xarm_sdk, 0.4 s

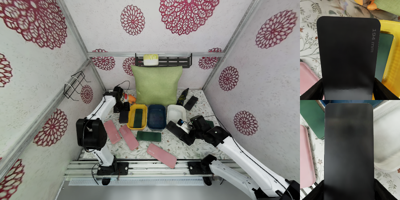R 180 -172 135, 30 36 -88, 76 -65 -1, 70. L 382 268 130, 21 -8 -98, 9 -99 10, 71. Camera -56 58 793, 64 -1 -77, -1 -100 0
right.set_servo_cartesian([180.3, -171.7, 135.0, -179.4, -27.8, 48.9])
right.set_gripper_position(688)
left.set_servo_cartesian([381.8, 267.9, 129.9, 174.4, -11.4, 6.1])
left.set_gripper_position(699)

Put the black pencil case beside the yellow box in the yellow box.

right.set_servo_cartesian([276.2, -171.2, 138.4, -179.5, -26.4, 9.1])
right.set_gripper_position(286)
left.set_servo_cartesian([379.8, 174.9, 118.6, 174.7, -11.7, -0.2])
left.set_gripper_position(294)
